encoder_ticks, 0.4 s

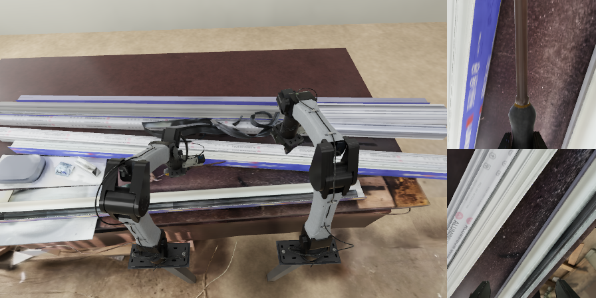R joints 8 110 99 -78 0 68, 360 -207 220, 0 0 -100, -86 -51 0, 56. L joints -8 97 55 -33 3 72, 334 207 114, 25 -8 -96, -96 -18 -23, 19. Camera -155 20 974, 56 1 -83, -2 -100 -2
2138,3304,3170,1158,2044,2819,56,1957,3152,2674,1675,2081,2868,19

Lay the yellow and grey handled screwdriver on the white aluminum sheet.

2138,3304,3170,1158,2044,2819,56,2156,3059,2630,1622,2032,2587,0
